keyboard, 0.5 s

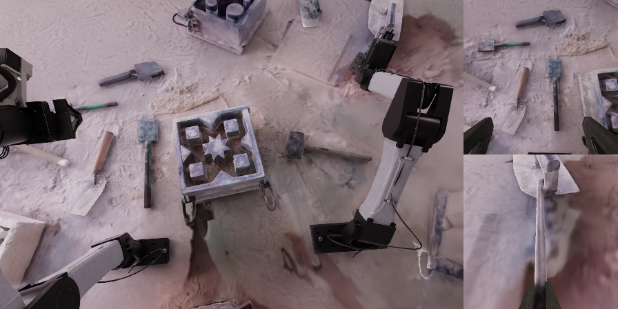R 503 757 582, 39 58 71, 88 0 -48, 12. L -348 425 194, -4 87 49, 99 -1 10, 92. Camera 773, 0 96 28, 100 0 0

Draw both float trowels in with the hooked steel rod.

R> d3 r9 s42 x12
